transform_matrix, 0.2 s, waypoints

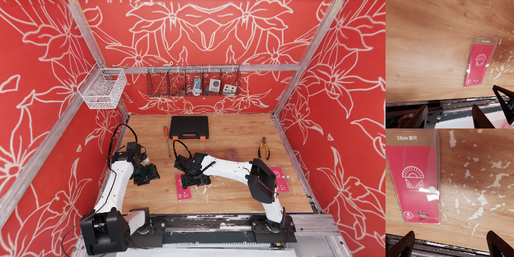R 172 59 76, 1 4 -100, 20 -98 -4, 93. L 178 268 136, 6 -31 -95, 27 -91 31, 56. Camera -131 61 897, 64 1 -77, -1 -100 -2
right matrix: 0.980 0.198 0.008 0.172 0.197 -0.979 0.043 0.059 0.017 -0.040 -0.999 0.076; gripper: 0.093
left matrix: 0.960 0.272 0.063 0.178 0.278 -0.911 -0.306 0.268 -0.026 0.311 -0.950 0.136; gripper: 0.056

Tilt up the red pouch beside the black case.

right matrix: 0.985 0.171 -0.007 0.170 0.171 -0.985 -0.010 0.100 -0.009 0.009 -1.000 0.055
left matrix: 0.965 0.246 0.088 0.182 0.261 -0.901 -0.348 0.262 -0.006 0.358 -0.934 0.145; gripper: 0.055
